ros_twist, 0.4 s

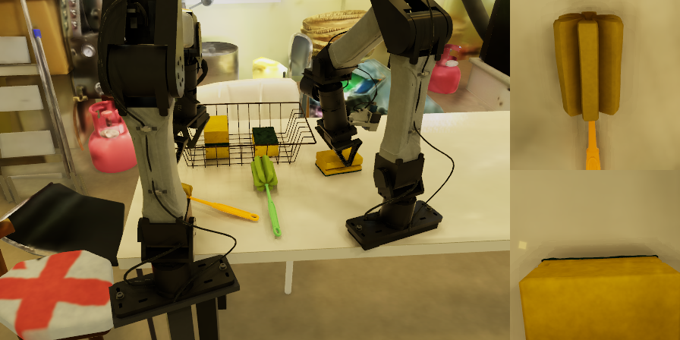R 258 -259 39, -3 -25 -97, -99 12 0, 87. L 241 147 140, 4 7 -100, 78 -63 -2, 81. Camera -505 286 557, 79 -32 -53, -37 -93 0

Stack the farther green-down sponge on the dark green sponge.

right_twist: {linear: {x: -0.001, y: -0.004, z: -0.018}, angular: {x: 0.01, y: 0.01, z: 0.01}}
right_gripper: {position: 0.074}
left_twist: {linear: {x: 0.000, y: 0.000, z: 0.000}, angular: {x: 0.00, y: 0.00, z: 0.00}}
left_gripper: {position: 0.080}
